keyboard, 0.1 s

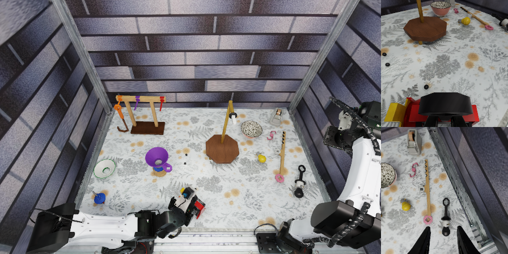R 525 593 411, 21 84 49, 92 0 -40, 35. L 9 791 260, 59 44 67, 75 -1 -66, 16. Camera 893, 0 78 63, 100 0 0

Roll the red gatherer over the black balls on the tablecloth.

L> x16
